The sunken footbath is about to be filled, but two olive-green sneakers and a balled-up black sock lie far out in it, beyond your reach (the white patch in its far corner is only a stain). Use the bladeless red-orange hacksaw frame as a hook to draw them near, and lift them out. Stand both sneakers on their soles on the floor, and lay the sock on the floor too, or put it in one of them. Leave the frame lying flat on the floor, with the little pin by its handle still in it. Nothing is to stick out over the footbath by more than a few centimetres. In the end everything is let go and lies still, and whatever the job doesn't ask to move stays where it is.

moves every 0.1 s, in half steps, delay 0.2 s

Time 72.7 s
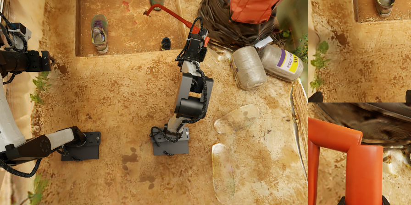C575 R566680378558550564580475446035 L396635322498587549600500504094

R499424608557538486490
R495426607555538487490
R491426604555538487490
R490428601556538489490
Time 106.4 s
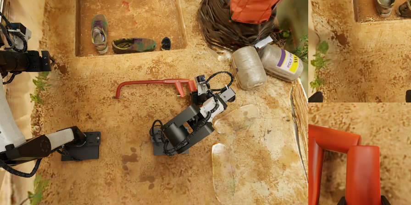C575 R555699315478577559596506528036 L396635322498587549600500504094

R490548480479520512490
R489546477480520514490
R489544477479520512490
R491542478480520510490
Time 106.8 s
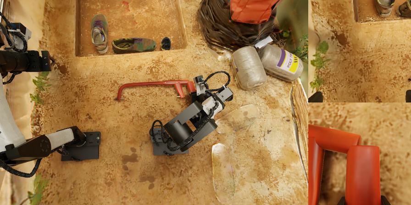C575 R555702316479579558596505528036 L396635322498587549600500504094

R494542479479518506490
R498542477480518504490
R502536478482518503490
R506532476482520503490
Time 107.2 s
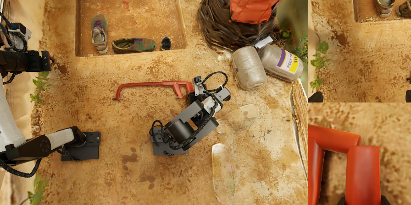C575 R554705316478580556596507528036 L396635322498587549600500504094

R507526478483520505490
R505524479483518507490
R505526479483518507490
R505524479484518504490
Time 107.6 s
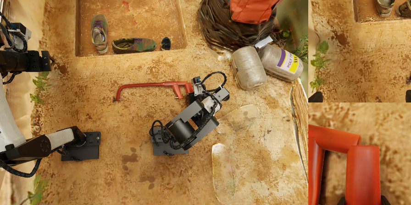C575 R554706315479580556596506528036 L396635322498587549600500504094

R505522479484518504490
R505522479484518504490
R505522479484518504490
R505522479484518504490
R505522479484518504490
R505522479484518504490
R504520481486518503490
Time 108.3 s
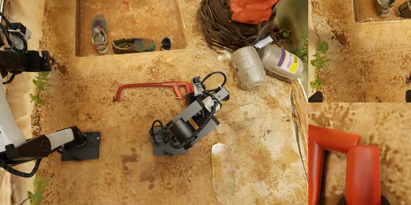C575 R554707315479581555596507527036 L396635322498587549600500504094

R506514487488514502490
R505508492493510503490
R505508492493510503490
R505508492493510503490
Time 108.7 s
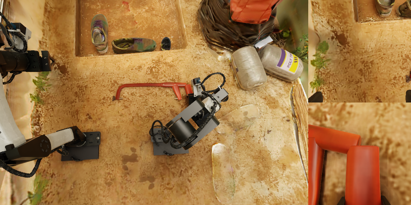C575 R554708314479582553597509524036 L396635322498587549600500504094

R505508492493510503519
R505508492492510501519
R505508492492510501517
R502508489492506501500
R498508488492504501500
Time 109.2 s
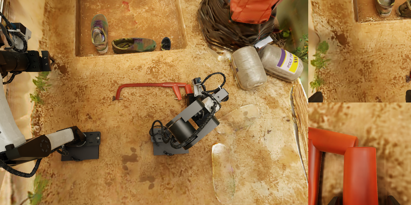C575 R555708315481582554597509521054 L396635322498587549600500504094

R497508486492502501500
R497508486492502501500
R495508487492502501500
R495508487492502501500
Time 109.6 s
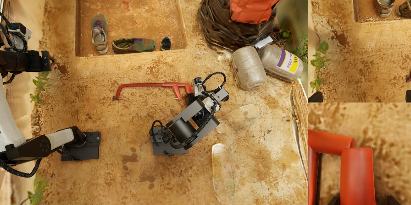C575 R555708315481582554598509520054 L396635322498587549600500504094

R495508487492502501500
R497508486492500501500
R495508487494500500500
R495508487494500500500
R495508487494500500500
R495508487492500501500
R495508487492500501500
R495508487492500501500
R495508487494500502500
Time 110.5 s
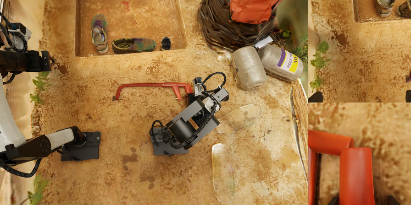C575 R555708315482582554598509520054 L396635322498587549600500504094

R493508488494500502500
R493508488494500502500
R491508488494500502500
R493508488494500502500
R493508488494500502500
R493508488494500502500
R493508488494500502500
R491508488494500502500
R492506490494500502500
R494506490494500502500
R496506491
R496506491
R495506491
R494476490 L505516524500498500460
R494444490 L510532548498498501460
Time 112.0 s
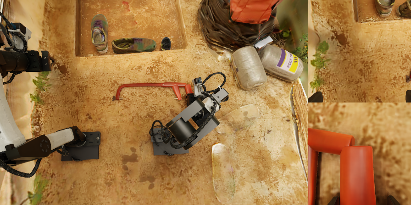C575 R555708314482582554598509520054 L396635322498587549600500504085

R497416493 L512548568498496501471
R500424494 L502544561498494501491
R488430492493498503500 L498544565500490500495
R473436487490496508500 L500542573503490501500
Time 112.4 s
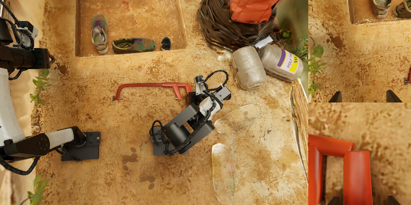C575 R557698316485582556598505520054 L399641329500588547600499502047

R471422492490494506500 L507550583501492502500
R476436494493496505500 L504542565501492502500
R458452503493490503500 L501544564501490502500
R440468511491484504500 L500542566501490504500
